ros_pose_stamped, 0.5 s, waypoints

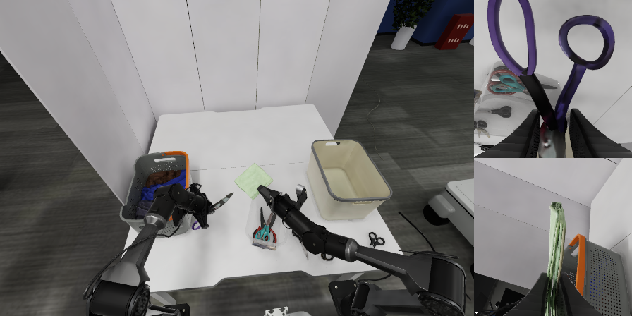R 312 -30 340, 82 57 -3, 15 -27 -95, 6. L 310 162 246, 27 -40 -87, 95 28 16, 24. Camera -94 70 936, 69 -3 -73, -7 -100 -3
right_pose: {position: {x: 0.3124, y: -0.0301, z: 0.3402}, orientation: {x: -0.680, y: 0.229, z: -0.417, w: 0.559}}
right_gripper: {position: 0.0063}
left_pose: {position: {x: 0.3104, y: 0.1625, z: 0.2459}, orientation: {x: 0.593, y: 0.765, z: -0.080, w: 0.238}}
left_gripper: {position: 0.0236}

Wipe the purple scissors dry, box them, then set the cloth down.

right_pose: {position: {x: 0.3121, y: -0.0303, z: 0.3401}, orientation: {x: -0.680, y: 0.227, z: -0.418, w: 0.558}}
right_gripper: {position: 0.0000}
left_pose: {position: {x: 0.3150, y: 0.1385, z: 0.2431}, orientation: {x: 0.668, y: 0.706, z: -0.060, w: 0.226}}
left_gripper: {position: 0.0000}
